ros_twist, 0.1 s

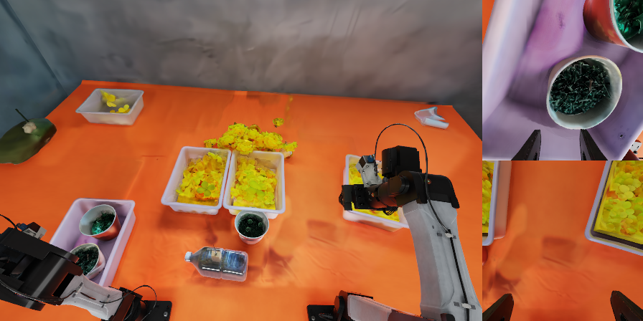R 263 -337 277, 44 1 -90, 1 -100 0, 92. L 103 559 124, 20 -21 -96, 41 -87 27, 38. Camera -88 15 834, 66 -1 -75, 2 -100 3

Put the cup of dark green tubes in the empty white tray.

right_twist: {linear: {x: 0.000, y: 0.000, z: 0.000}, angular: {x: 0.00, y: 0.00, z: 0.00}}
right_gripper: {position: 0.092}
left_twist: {linear: {x: 0.061, y: -0.024, z: 0.177}, angular: {x: 0.21, y: -0.41, z: 0.08}}
left_gripper: {position: 0.079}
